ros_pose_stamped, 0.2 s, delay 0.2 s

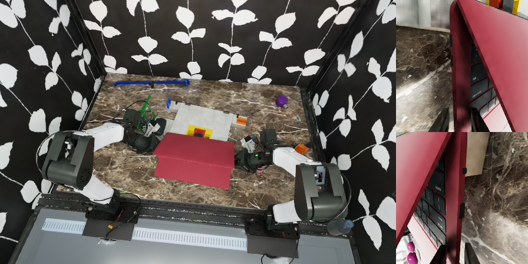R 220 -144 69, 6 76 -65, -7 -64 -76, 19. L 250 153 70, 7 -70 -71, -4 -72 70, 22. Camera -175 -28 909, 54 4 -84, 9 -100 2
right_pose: {position: {x: 0.2202, y: -0.1442, z: 0.0691}, orientation: {x: -0.906, y: 0.044, z: -0.013, w: 0.421}}
right_gripper: {position: 0.0191}
left_pose: {position: {x: 0.2499, y: 0.1534, z: 0.0698}, orientation: {x: 0.925, y: -0.008, z: 0.039, w: 0.377}}
left_gripper: {position: 0.0217}

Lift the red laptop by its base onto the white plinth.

right_pose: {position: {x: 0.2257, y: -0.1421, z: 0.0729}, orientation: {x: -0.905, y: 0.042, z: -0.009, w: 0.423}}
right_gripper: {position: 0.0129}
left_pose: {position: {x: 0.2541, y: 0.1526, z: 0.0738}, orientation: {x: 0.924, y: -0.011, z: 0.045, w: 0.379}}
left_gripper: {position: 0.0147}
